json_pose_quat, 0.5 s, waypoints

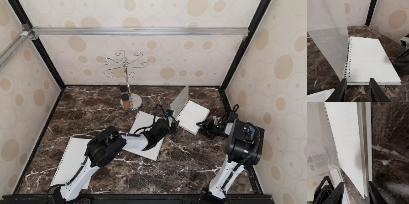R 392 -346 33, 54 59 -60, -43 -42 -80, 41. L 414 -199 66, 72 -64 -29, -62 -77 17, 39. Camera -124 -57 886, 64 -2 -77, -1 -100 1
{"right": {"position": [0.392, -0.346, 0.033], "rotation": [0.418, -0.828, 0.341, -0.156], "gripper": 0.041}, "left": {"position": [0.414, -0.199, 0.066], "rotation": [0.259, 0.773, -0.219, 0.536], "gripper": 0.039}}

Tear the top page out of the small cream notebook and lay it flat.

{"right": {"position": [0.398, -0.341, 0.033], "rotation": [0.417, -0.828, 0.343, -0.154]}, "left": {"gripper": 0.040}}
